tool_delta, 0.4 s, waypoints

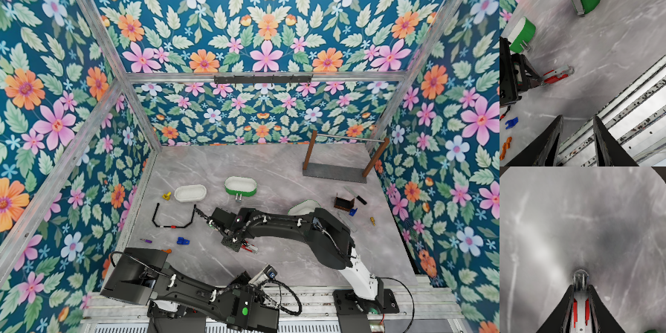R -69 853 331, -18 96 22, 43 -13 90, 21. L -5 812 177, 15 75 64, 67 41 -63, 40. Camera 888, -1 78 63, 100 1 0

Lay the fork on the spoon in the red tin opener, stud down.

R498499504504500502479 L500500500500500500501
